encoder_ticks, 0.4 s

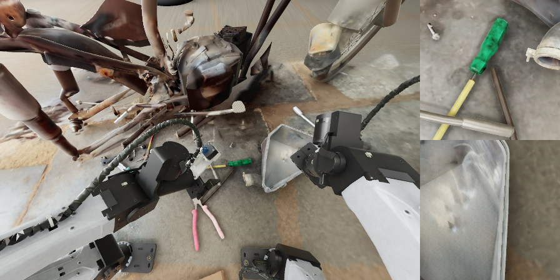R joints -11 67 50 -47 17 40, 258 -329 140, 35 -36 -86, -80 -59 -8, 40. L joints -42 71 36 -8 12 4, 232 -30 122, 39 -64 -66, -81 -58 8, 73. Camera 86 -44 560, 52 4 -86, 4 -100 -2
1922,2813,2617,1513,2238,2501,40,1565,2853,2460,1960,2184,2098,73

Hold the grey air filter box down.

1932,2821,2609,1533,2274,2543,40,1525,2982,2402,2236,2259,2164,72
